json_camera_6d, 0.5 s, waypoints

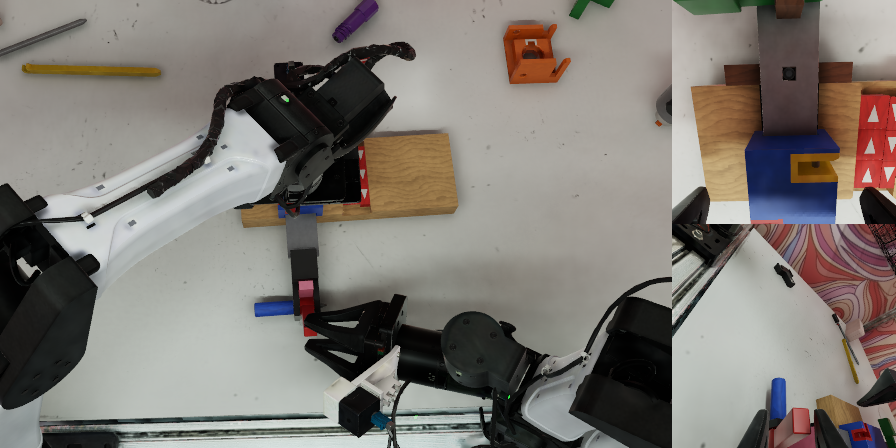R -19 118 776, -95 -15 27, 0 -88 -48, 30. L -46 -49 836, -5 7 100, 100 -5 6, 91. Camera 854, 4 -31 -95
{"right": {"position": [-0.019, 0.118, 0.776], "rotation": [-0.310, 0.459, -0.833, 0.005, -0.875, -0.484], "gripper": 0.030}, "left": {"position": [-0.046, -0.049, 0.836], "rotation": [-0.058, -0.996, 0.069, 0.997, -0.054, 0.058], "gripper": 0.091}}

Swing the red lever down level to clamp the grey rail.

{"right": {"position": [-0.013, 0.128, 0.767], "rotation": [-0.560, 0.387, -0.733, -0.014, -0.889, -0.459], "gripper": 0.030}, "left": {"position": [-0.046, -0.048, 0.836], "rotation": [-0.057, -0.996, 0.069, 0.997, -0.053, 0.060], "gripper": 0.092}}
